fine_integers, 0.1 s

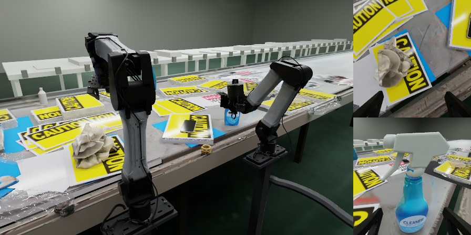R 299 -426 169, 66 -74 -12, -75 -66 2, 91. L 342 235 289, 49 -28 -83, -53 -85 -3, 90. Camera -490 542 534, 75 -56 -36, -60 -80 0
29948,-42610,16919,18411,-8145,16124,9132,34217,23485,28853,27657,-8126,8563,9032

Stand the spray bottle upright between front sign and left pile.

31352,-43560,17732,18284,-8188,16444,9094,34145,26550,28517,27731,-8227,8063,9128
